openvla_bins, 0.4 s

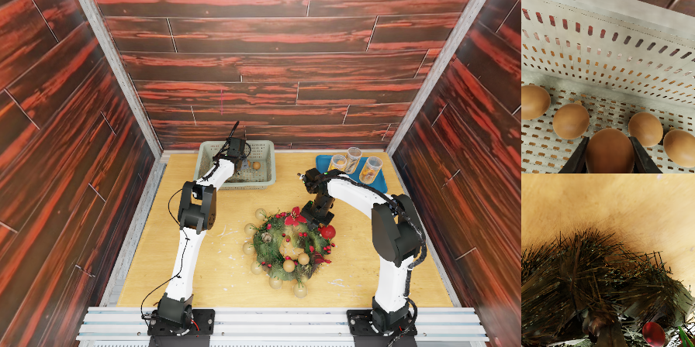R 188 201 903, -15 76 64, 79 48 -38, 0. L -110 -46 1127, -4 -4 100, 97 -26 3, 38. Camera 892, -1 -64 -77

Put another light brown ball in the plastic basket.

128 128 128 128 128 128 2 128 129 137 127 128 128 88
